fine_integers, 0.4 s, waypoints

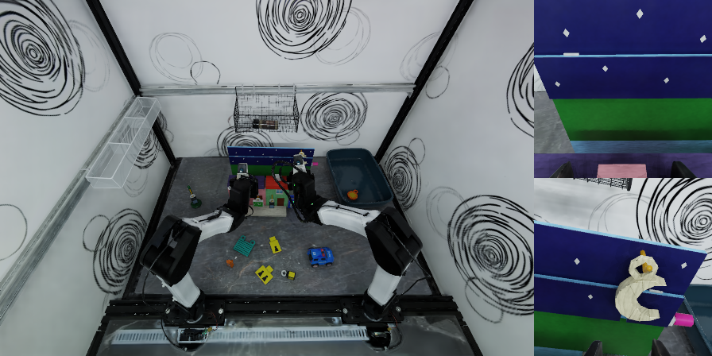R 465 -82 233, 98 -7 -17, -4 -98 19, 32. L 454 140 190, 97 -4 -25, -4 -100 0, 62. Camera -128 55 890, 64 0 -77, -1 -100 0
46456,-8173,23339,22753,1366,19053,3243,45380,14008,18967,24676,-449,19067,6217

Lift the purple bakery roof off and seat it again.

46457,-8172,23341,22753,1366,19054,3282,45383,14004,18938,24683,-452,19061,2244
